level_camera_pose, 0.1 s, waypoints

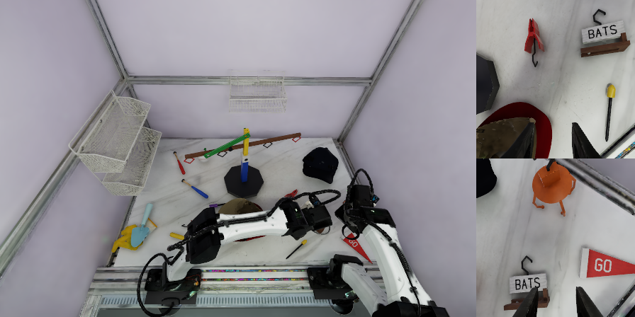R 440 759 324, 30 88 36, 62 11 -78, 38. L 210 737 308, 19 85 49, 63 27 -73, 39. Camera 885, 1 77 64, 100 -1 0
R610690331530588536562511422038 L553684327519585549563527427039

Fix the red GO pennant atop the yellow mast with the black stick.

R611693324525593527560506420034 L558689321521591537561517423037
